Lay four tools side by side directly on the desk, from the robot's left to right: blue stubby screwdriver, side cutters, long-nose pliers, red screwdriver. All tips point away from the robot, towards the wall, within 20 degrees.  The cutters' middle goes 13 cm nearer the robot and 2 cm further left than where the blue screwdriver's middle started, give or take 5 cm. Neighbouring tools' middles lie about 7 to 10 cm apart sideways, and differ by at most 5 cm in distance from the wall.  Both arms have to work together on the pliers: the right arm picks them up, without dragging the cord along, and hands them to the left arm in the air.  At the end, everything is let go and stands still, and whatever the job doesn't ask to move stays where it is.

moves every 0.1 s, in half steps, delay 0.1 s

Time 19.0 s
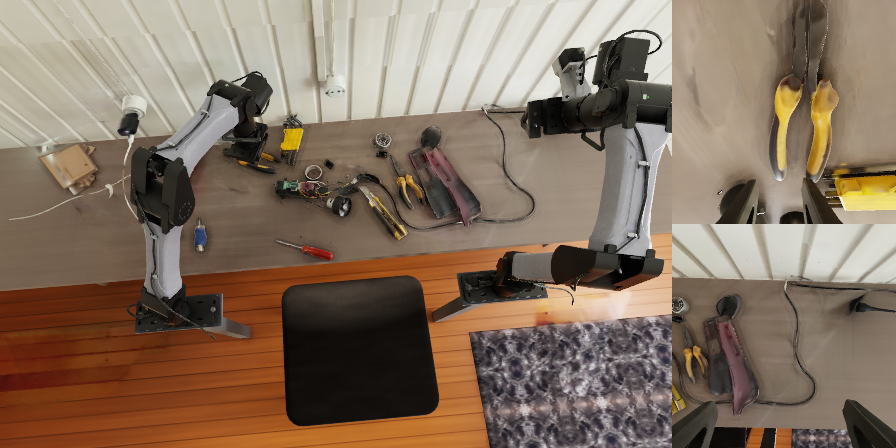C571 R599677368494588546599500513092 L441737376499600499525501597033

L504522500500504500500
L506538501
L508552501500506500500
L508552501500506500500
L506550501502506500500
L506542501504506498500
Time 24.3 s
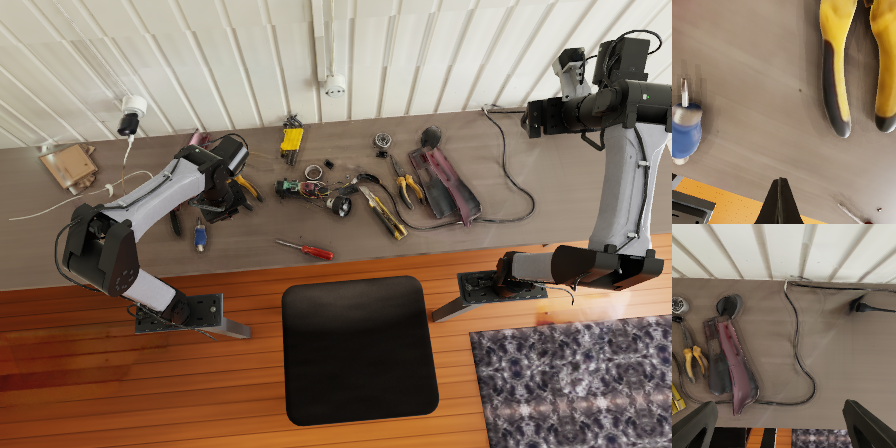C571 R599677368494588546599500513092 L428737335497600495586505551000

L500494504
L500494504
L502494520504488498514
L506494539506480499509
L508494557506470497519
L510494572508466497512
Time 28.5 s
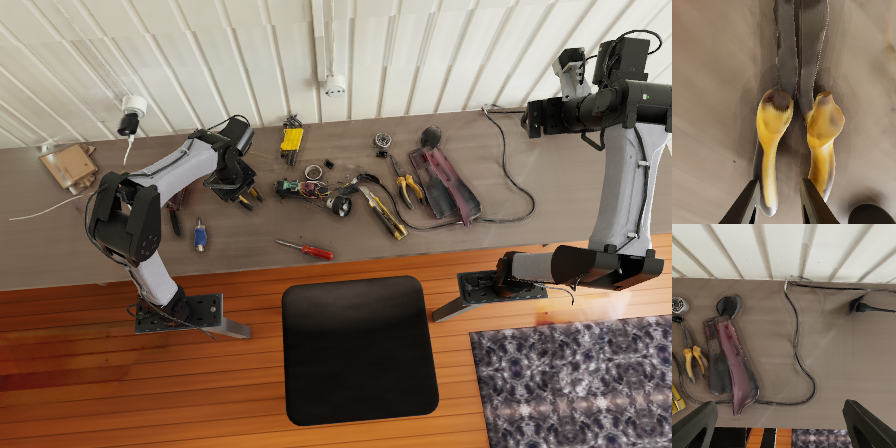C571 R599677368494588546599500513092 L431746354501600502567498574031

L488538477494504503500
L488536477494504503500
L488538477494504503500
L488538477494504503500
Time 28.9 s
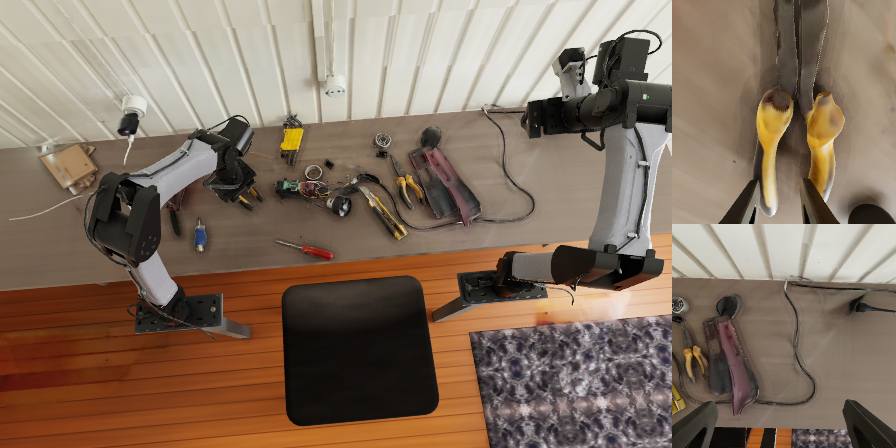C571 R599677368494588546599500513092 L431746354501600502567498574031

L488538477494504503500
L488538477491504505500
L488538477491504505500
L492520485491504505500
L495502493491504505500
L494494485494504503500
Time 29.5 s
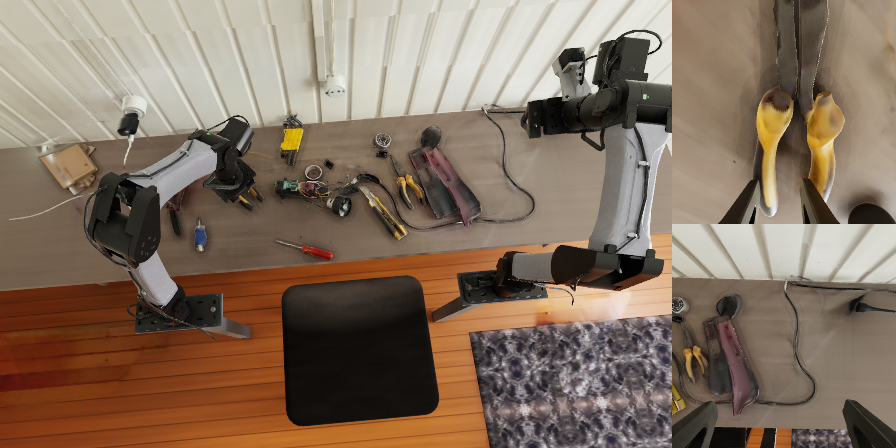C571 R599677368494588546599500513092 L431746354501600502567498574031

L490486479494504503500
L488488479496504504500
L488488479496504504500
L490488481
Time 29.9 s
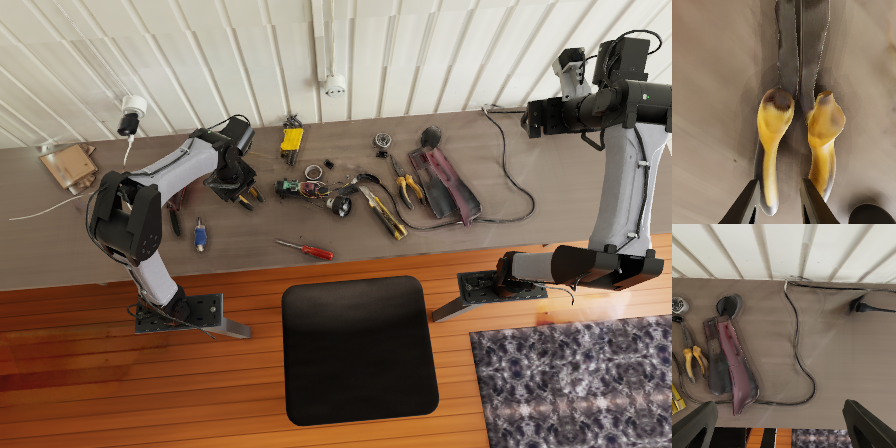C571 R599677368494588546599500513092 L431746354500600501567499574031

L490488481
L490488481
L492488483
L493490487
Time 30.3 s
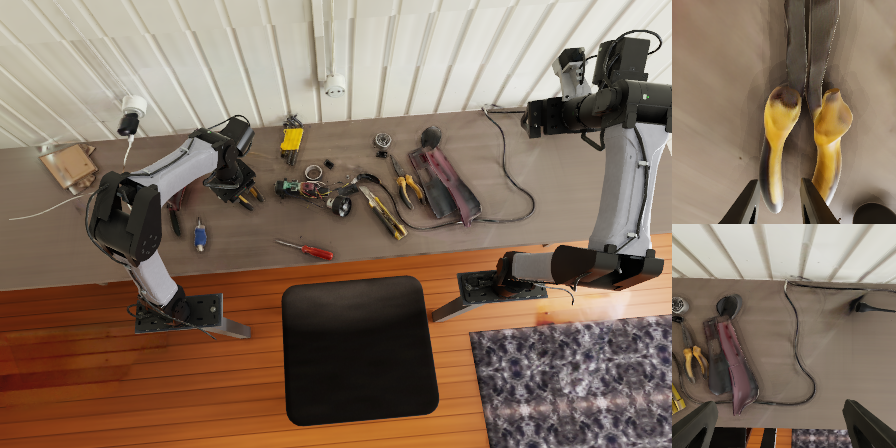C571 R599677368494588546599500513092 L431745353500600500567500574031

L495496489
L495502491
L497506494
L498504496
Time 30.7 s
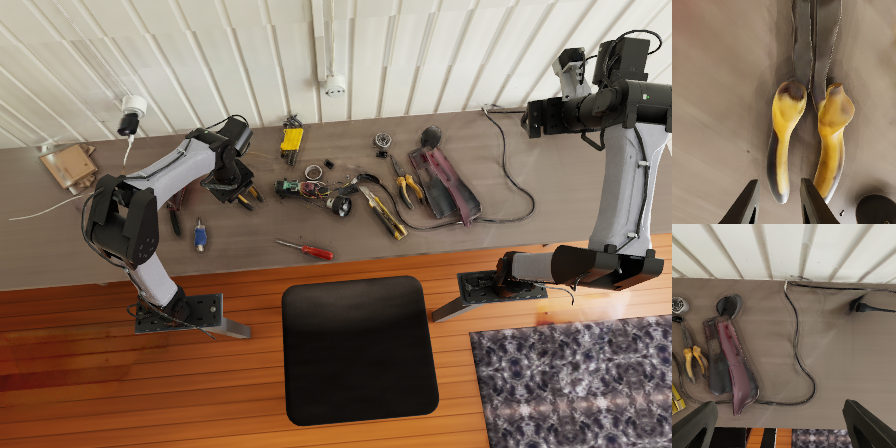C571 R599677368494588546599500513092 L430744352499600500568501573031

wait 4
L502510502
L502520502
L502524504
L505520509
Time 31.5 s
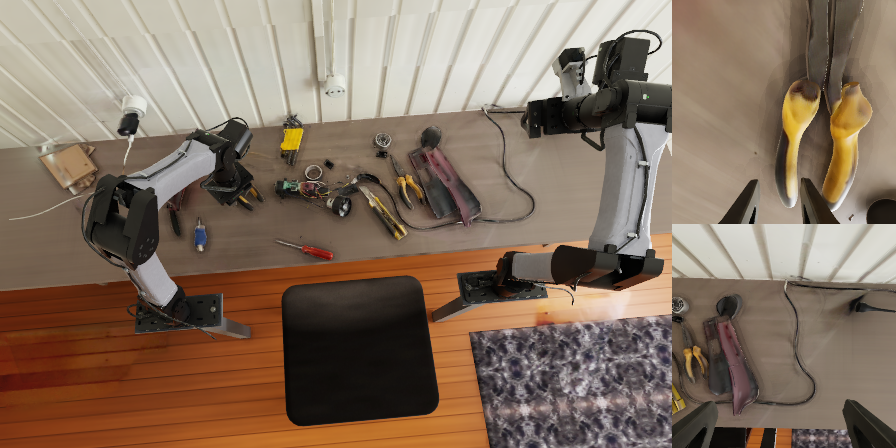C571 R599677368494588546599500513092 L429745350498600498568503573031

L507520513
L507524513
L505528513
L505532513
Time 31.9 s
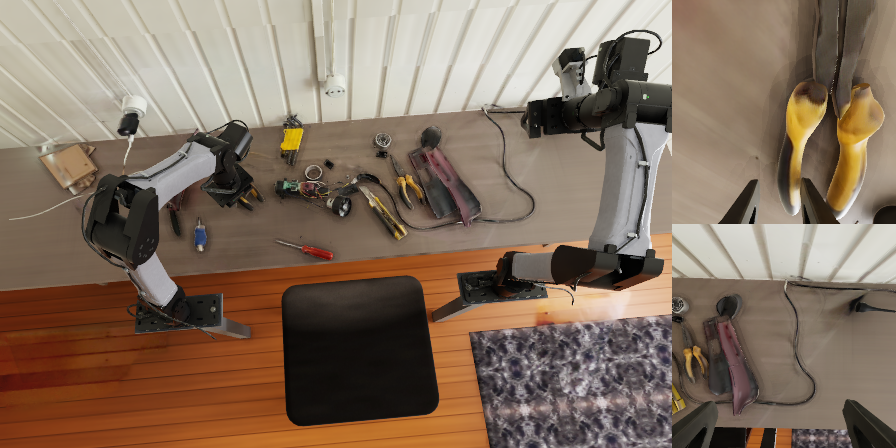C571 R599677368494588546599500513092 L429746350498600498568502573031

L505528513
L505524511
L505522511
L505520511
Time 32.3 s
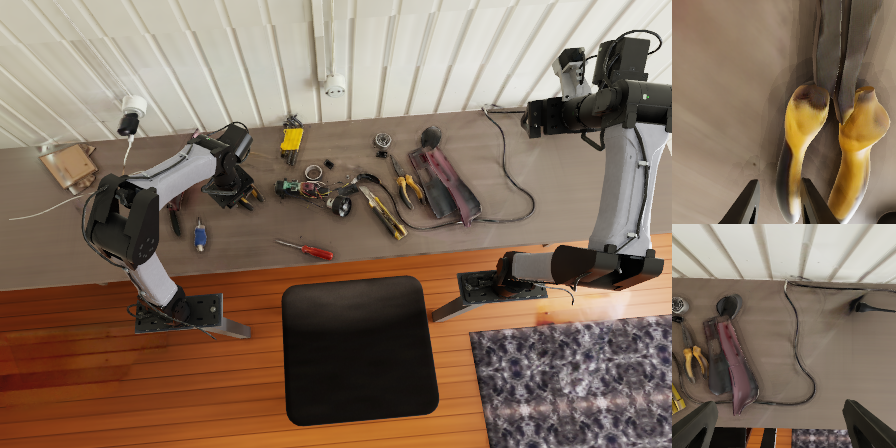C571 R599677368494588546599500513092 L429748350499600499568501573031

L505520509
L505520509
L503518506
L502512504
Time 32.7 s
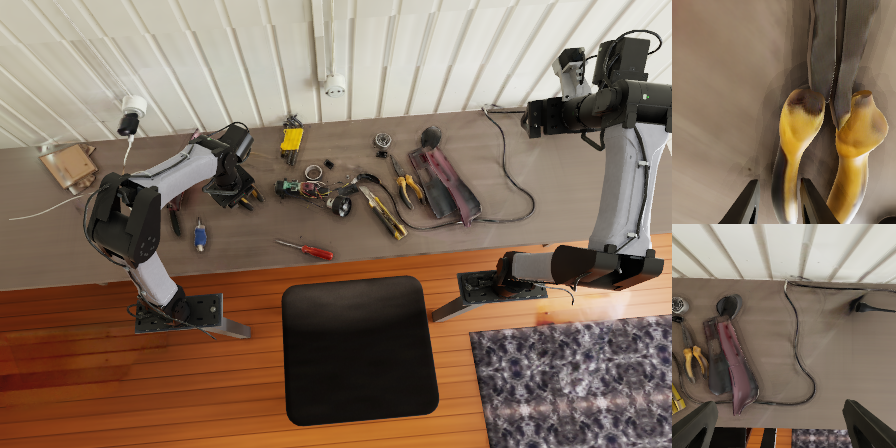C571 R599677368494588546599500513092 L430749351499600500568501573031

L502506504
hold
hold
hold
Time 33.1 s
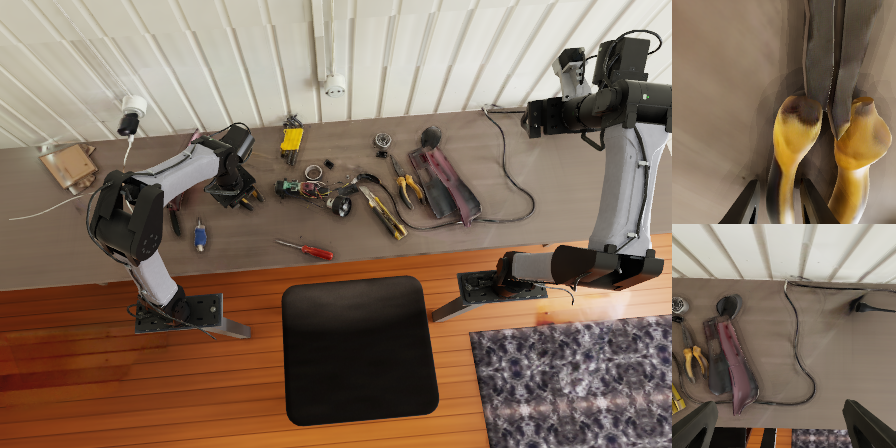C571 R599677368494588546599500513092 L430750352499600500568501573031

hold
L500500500500502500469
L500500500500502500469
L500500498500500500482
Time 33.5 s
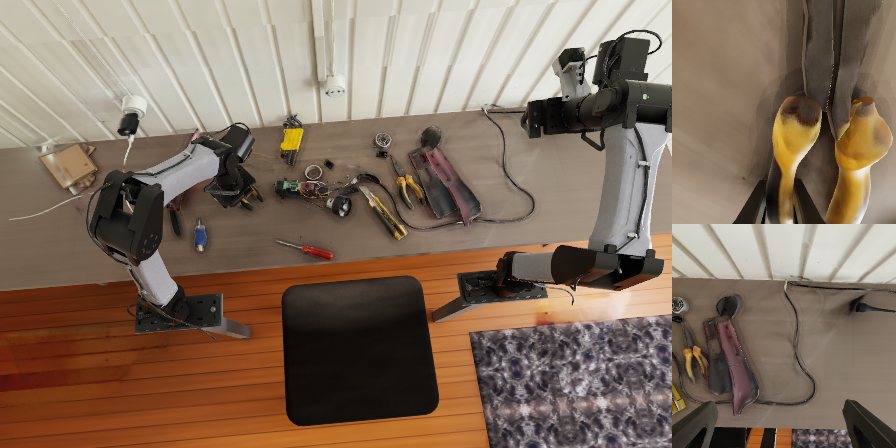C571 R599677368494588546599500513092 L430750352499600500568501573018

L500498500500500500482
L500498500500500500482
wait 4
L500470500
L500440500
L499404490500506500490
L500372486502512498490
L494384465506526497490
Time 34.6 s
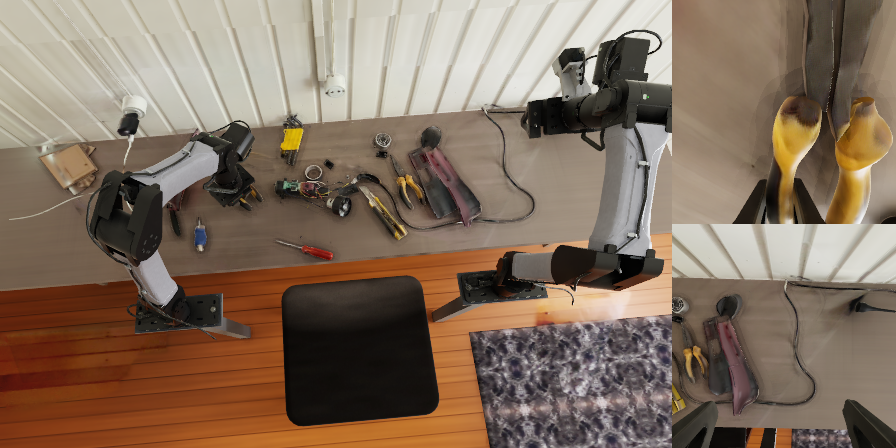C571 R599677368494588546599500513092 L429746351498600497569504572019

L486408440506538497490
L483448418502548498490
L480480403498554502490
L480494407498556502490
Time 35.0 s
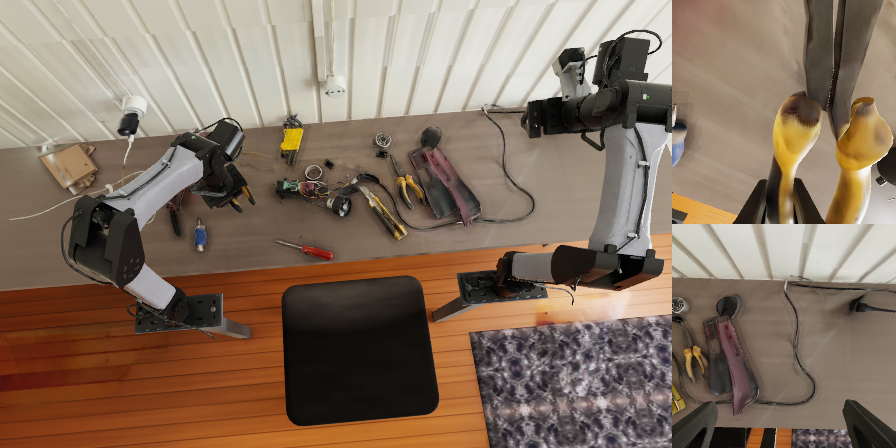C571 R599677368494588546599500513092 L428736343499600500580500560019

L483494416502558500490
L486492424504558496490
L488494426506558497490
L492510443507550495490
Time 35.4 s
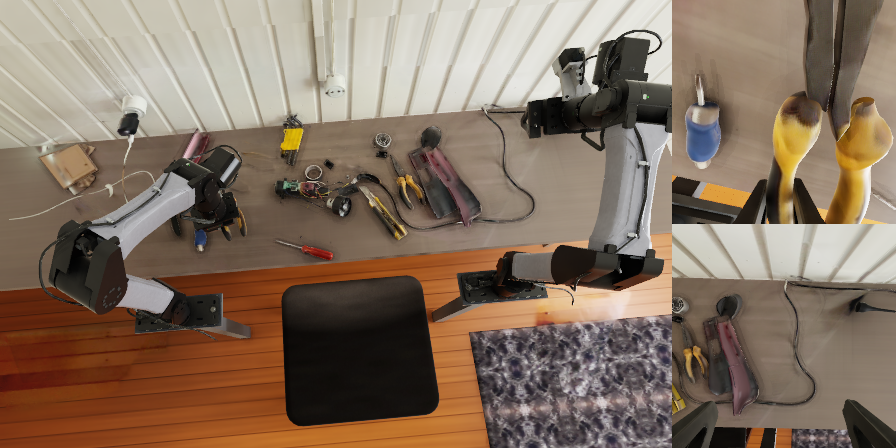C571 R599677368494588546599500513092 L424738328498600496594504535019

L497522457509540495490
L501526476509530495490
L507516493511522493490
L511510507513514491490
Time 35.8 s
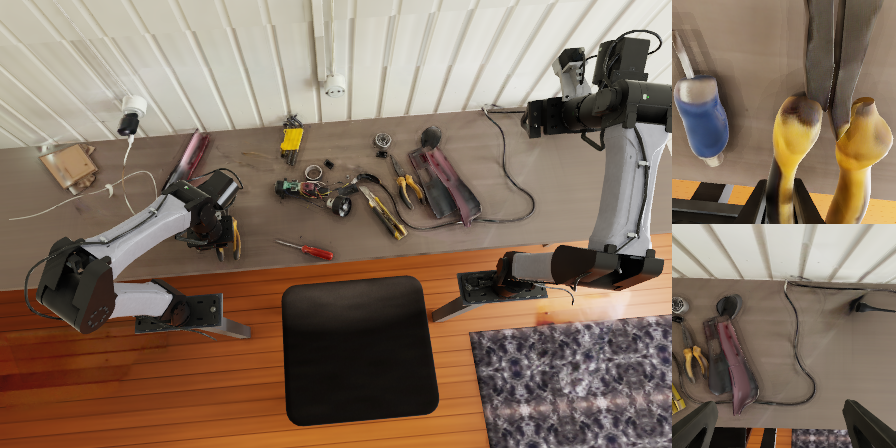C571 R599677368494588546599500513092 L421743318496600494599505516019

L512508515513508491490
L512510515513506491490
L513508513511504493490
L511510513511502493490
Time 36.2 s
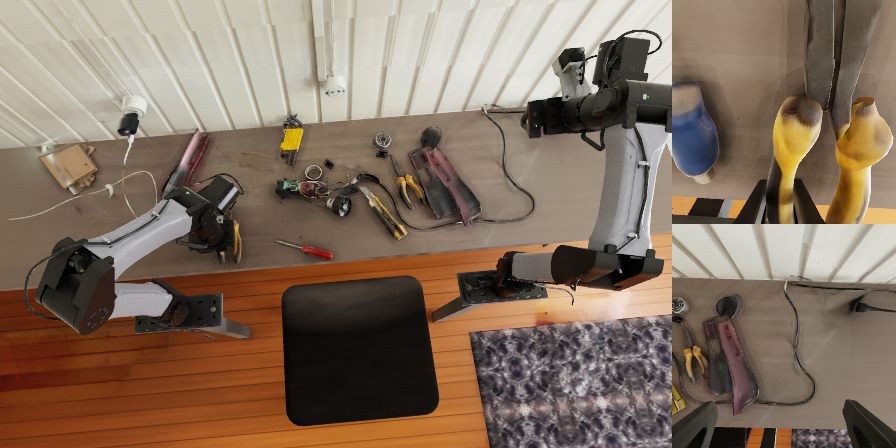C571 R599677368494588546599500513092 L421746318497600496599503512019

L511510513509502495490
L511512511509502495490
L511508511507502495490
L511504511506502497490
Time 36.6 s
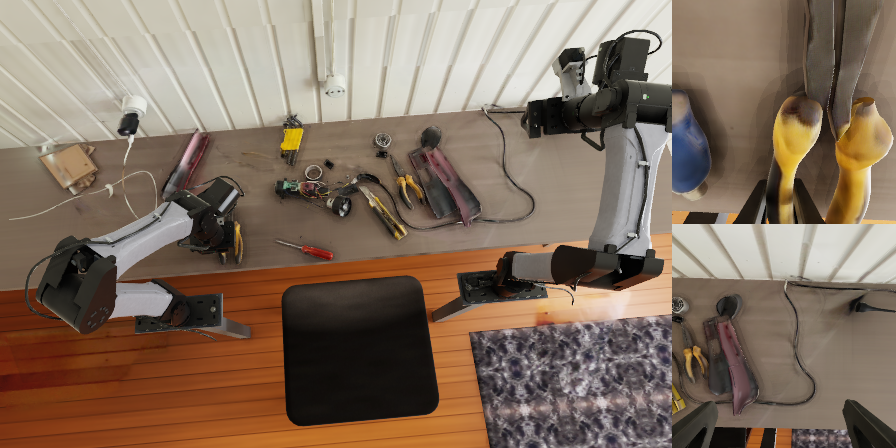C571 R599677368494588546599500513092 L421749318498600497599502512019

L509500509506502497490
L509498509506502497490
L507496507504502496490
L507496507504502496490
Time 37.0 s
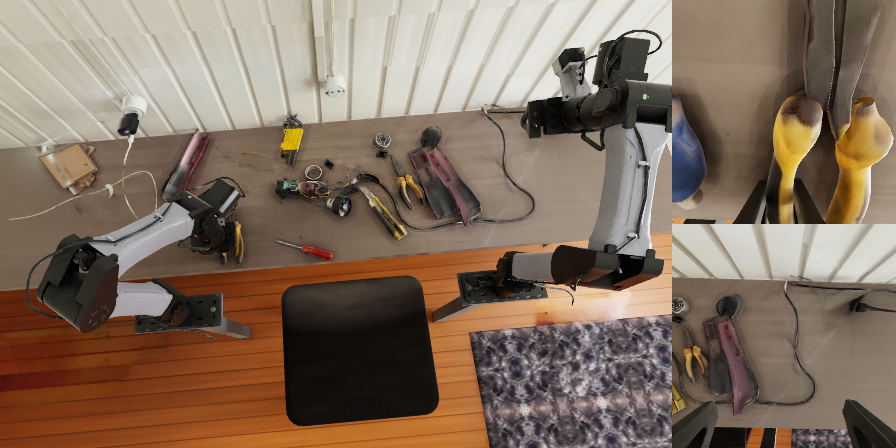C571 R599677368494588546599500513092 L422750318498600498599502512019

L507494507
L508496505
L506496505
L504496504
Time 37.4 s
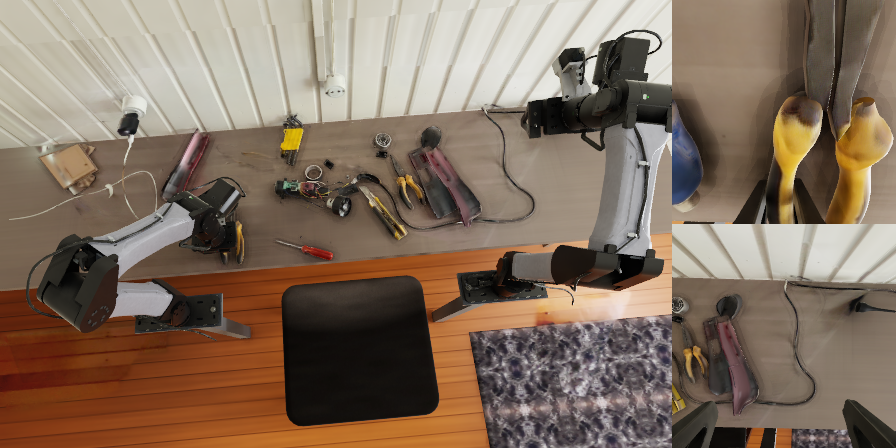C571 R599677368494588546599500513092 L422750319499600499599502511019

L502496504
L502496502
L502496502
L502496502
L502496502
hold
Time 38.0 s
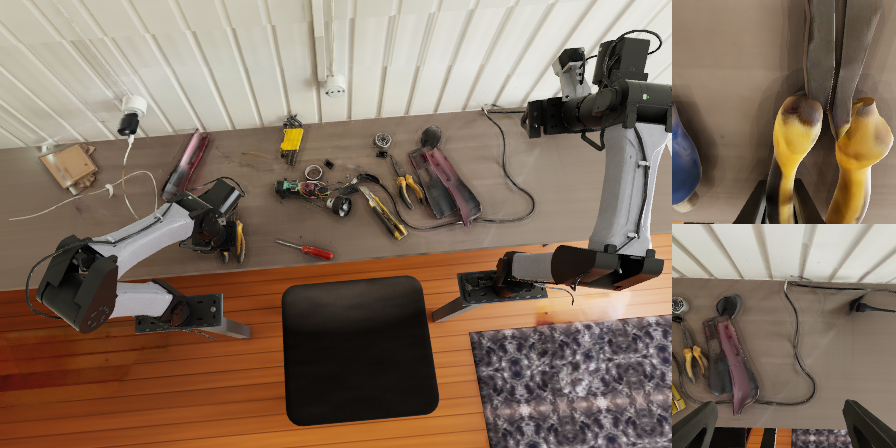C571 R599677368494588546599500513092 L422750319499600500599501511019

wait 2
L500502500
L500508500
L502508500500498500514
L500506500500498500512
L498506498498498500510
L496508496
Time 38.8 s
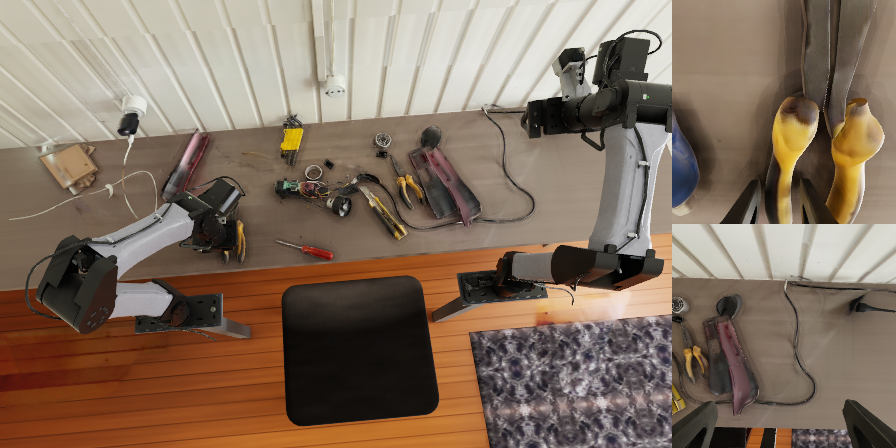C571 R599677368494588546599500513092 L423749320500600501599500511029

L497508494
L499506492
L497474492
L497442492
L513414491496512504500
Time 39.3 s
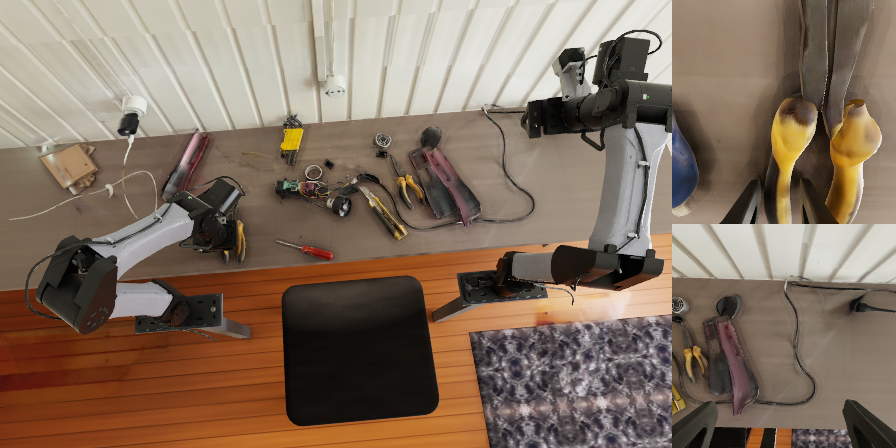C571 R599677368494588546599500513092 L423749320500600501599500511029

L529398493496524504500
L538430482491538507500
L539464472487546511500
L537492470484552514500
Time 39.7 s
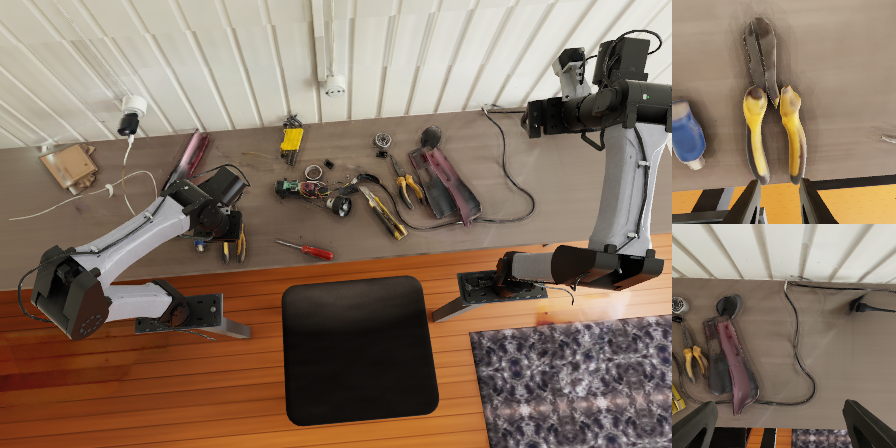C571 R599677368494588546599500513092 L430735322503600504600497498029

L541504478486554517500
L544502487491556513506
L545500491493556511506
L543498495493556511500
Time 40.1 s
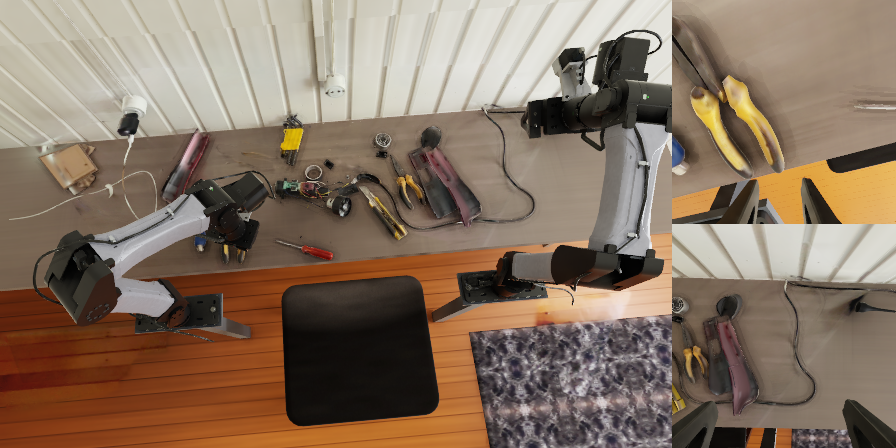C571 R599677368494588546599500513092 L438736318499600499596501471033

L543500495493556511500
L541502494493558513500
L541502494495558513500
L539502494495558513500
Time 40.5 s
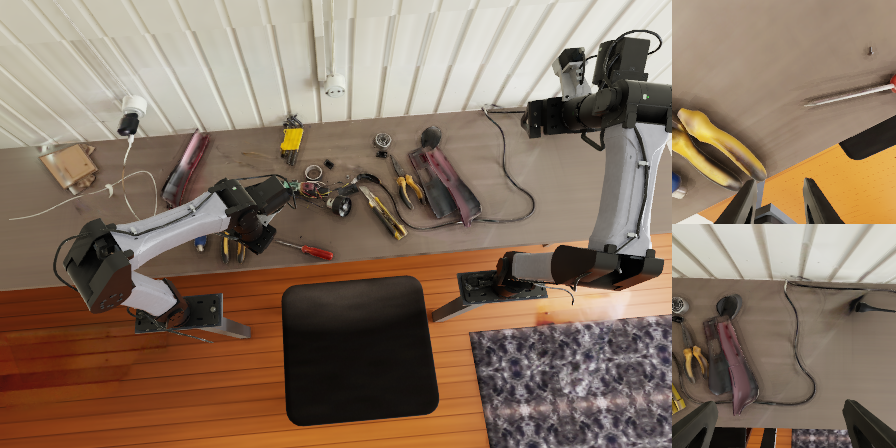C571 R599677368494588546599500513092 L447736318497600498584502446035

L539502494495558513500
L537502494495560513505
L537504494494560515505
L537504494494560515500
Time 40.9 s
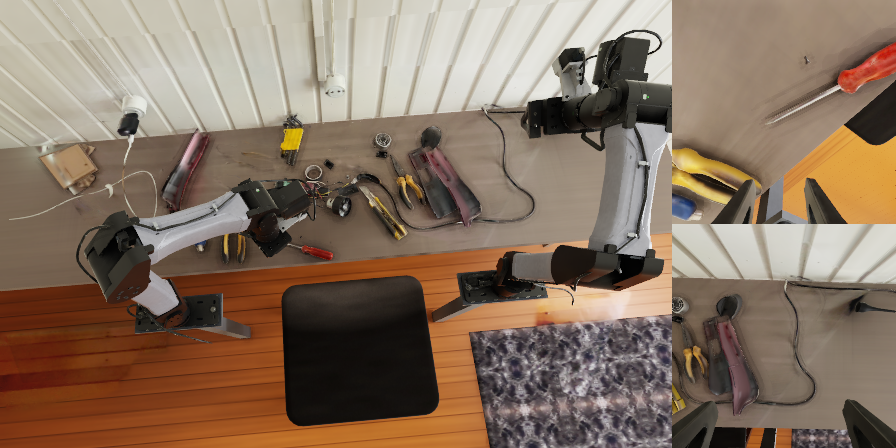C571 R599677368494588546599500513092 L455736318494600499565503424038

L537504494494560515500
L537504494494560515500
L537504492494560515500
L537506492494560517505
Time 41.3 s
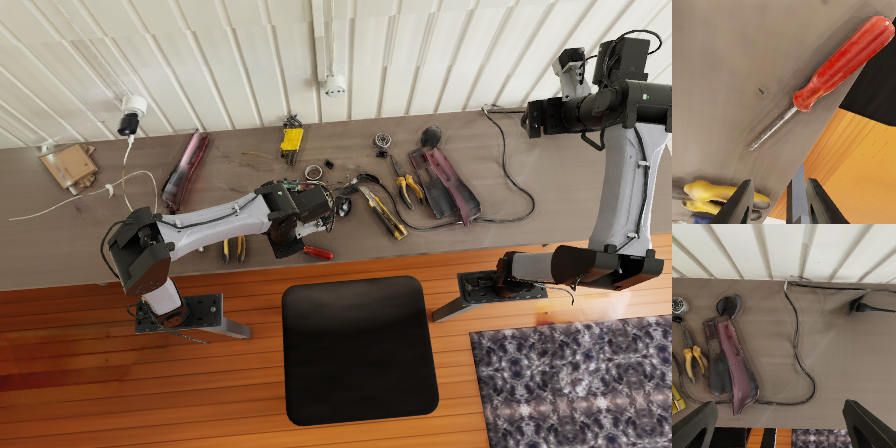C571 R599677368494588546599500513092 L464736317492600500541503409039

L537508492494560517505
L539508492494560517500
L537510492494560517500
L521508494494544515500
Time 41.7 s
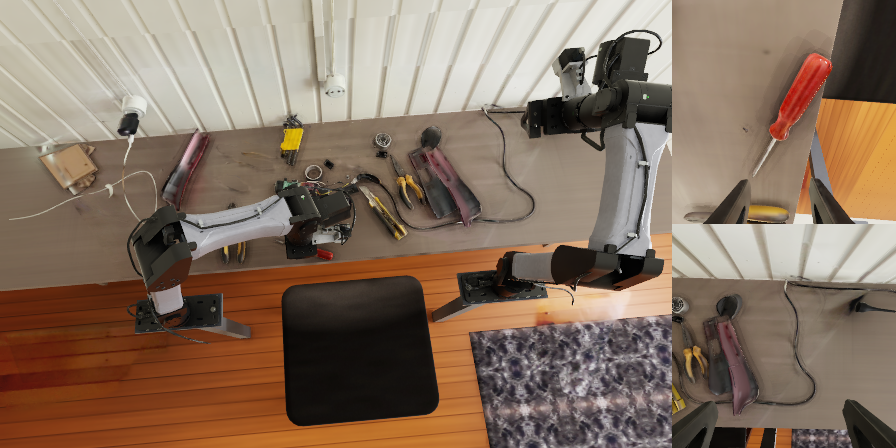C571 R599677368494588546599500513092 L473736317490599502513503401043

L515508494494540515500
L511508495494534517500
L515510494494534515500
L511512491496530516500
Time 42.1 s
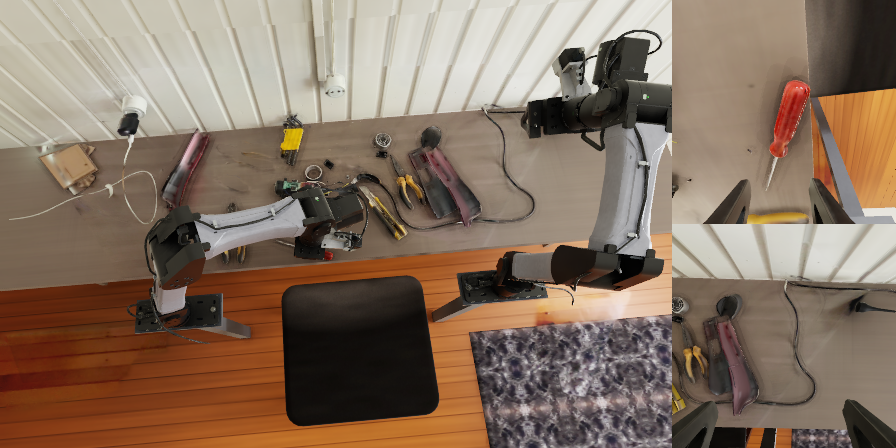C571 R599677368494588546599500513092 L478736317489599503494502400043

L505512490496526516500
L505510492496524516500
L505510494496522516500
L505512494496520516500
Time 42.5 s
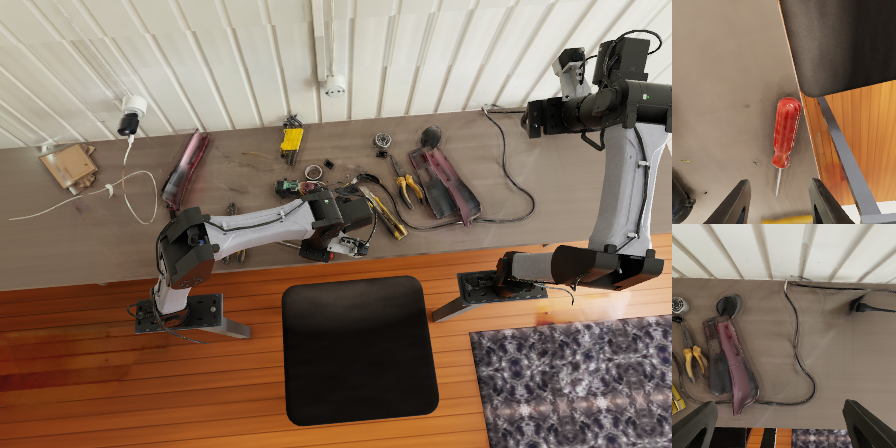C571 R599677368494588546599500513092 L482737316488599504482502402043

L501512494496518516500
L497512494496514514500
L491510493496510514500
L489510493496506514500
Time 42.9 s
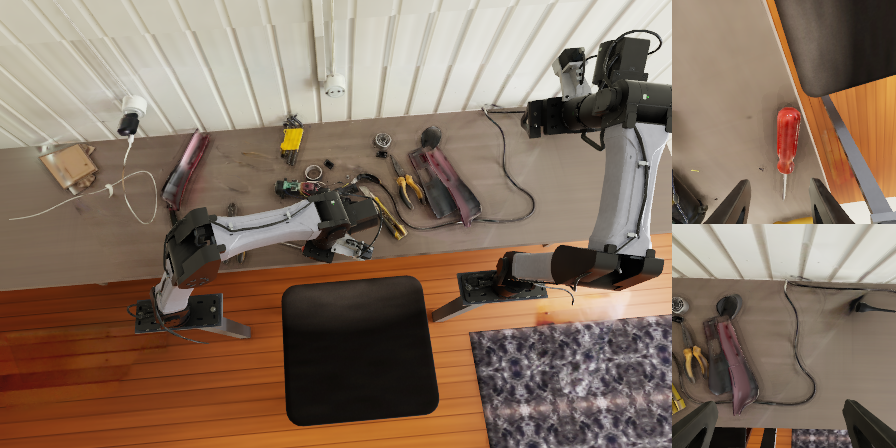C571 R599677368494588546599500513092 L484737316488599504476501403043

L489510495496504514500
L489512495497504512500
L489512495497504512500
L489512495497504512500
